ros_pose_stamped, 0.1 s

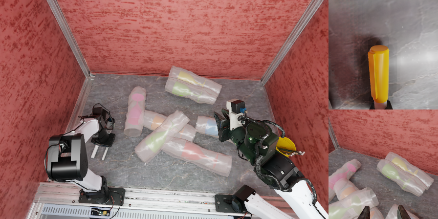R 245 -158 373, 88 41 -26, 42 -91 0, 30. L 241 331 16, -2 -1 -100, -14 -99 1, 10. Camera -108 20 941, 53 3 -85, 6 -100 0
right_pose: {position: {x: 0.2454, y: -0.1584, z: 0.3726}, orientation: {x: -0.774, y: -0.172, z: -0.595, w: 0.133}}
right_gripper: {position: 0.0301}
left_pose: {position: {x: 0.2409, y: 0.3313, z: 0.0156}, orientation: {x: 0.997, y: -0.071, z: -0.007, w: 0.003}}
left_gripper: {position: 0.0103}

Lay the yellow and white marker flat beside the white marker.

right_pose: {position: {x: 0.2454, y: -0.1583, z: 0.3727}, orientation: {x: -0.774, y: -0.171, z: -0.596, w: 0.133}}
right_gripper: {position: 0.0304}
left_pose: {position: {x: 0.2409, y: 0.3314, z: 0.0156}, orientation: {x: 0.997, y: -0.071, z: -0.008, w: 0.003}}
left_gripper: {position: 0.0251}
